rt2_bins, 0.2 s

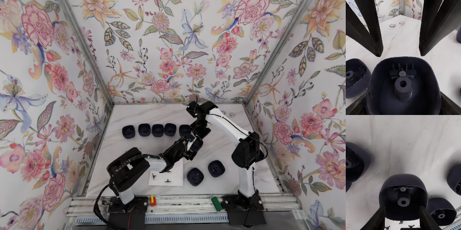R 326 -87 163, 2 -2 -100, -76 -65 0, 46. L 294 -53 114, 61 -70 -37, -75 -66 -1, 83. Camera -126 75 910, 64 -1 -77, -2 -100 0

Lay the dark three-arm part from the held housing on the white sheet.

0 128 128 128 128 128 128 134 128 128 128 128 128 128 66
